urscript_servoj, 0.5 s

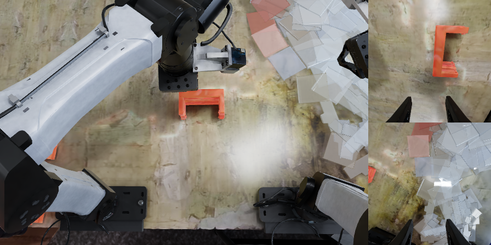R joints -20 75 73 -74 -14 -44, 254 -268 200, 29 15 -94, 43 -90 -1, 45. L joints -39 91 76 -69 -4 49, 244 39 143, 12 -2 -99, -99 -4 -12, 46. Camera -1 -2 708, 25 6 -97, 1 -100 -6
servoj([-0.3498, 1.3123, 1.2667, -1.2955, -0.2407, -0.7661]) # right
rq_move(133) # right
servoj([-0.6792, 1.5931, 1.3261, -1.1997, -0.0660, 0.8545]) # left
rq_move(132) # left

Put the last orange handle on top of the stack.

rq_move(130) # right
servoj([-0.6151, 1.5329, 1.3152, -1.2753, -0.0559, 0.9573]) # left
rq_move(131) # left
